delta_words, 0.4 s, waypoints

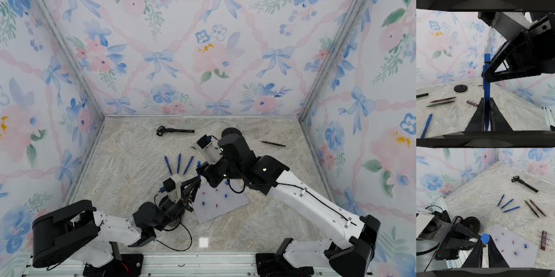R -17 603 357, -70 62 35, 58 21 79, 9. L -29 649 342, 68 -23 70, 67 -19 -72, 9. Camera 888, 1 78 63, 100 -1 0

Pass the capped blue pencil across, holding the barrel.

R right 0 tipaway 0 close 9 L left 4 near 3 tipaway 0 open 19
